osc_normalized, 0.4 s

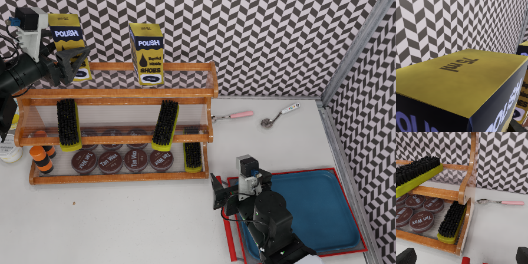R 362 -167 185, 93 25 -27, 27 -96 0, 92. L 570 181 390, 71 -70 -2, -70 -71 2, 69. Camera 9 -3 895, 55 -11 -83, -6 -99 9

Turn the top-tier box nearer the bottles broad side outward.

[0.000, 0.000, 0.000, 0.000, 0.000, 0.000, -0.98, -0.001, -0.004, -0.035, 0.000, 0.000, 0.000, -0.39]
